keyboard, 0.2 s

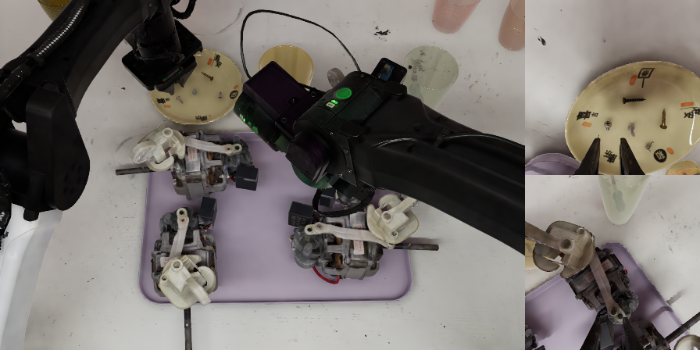R 118 588 319, 32 82 47, 83 0 -56, 17. L -137 683 494, 4 100 8, 72 -8 68, 16. Camera 728, 0 90 44, 100 0 0

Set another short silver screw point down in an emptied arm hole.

L> r1 x1
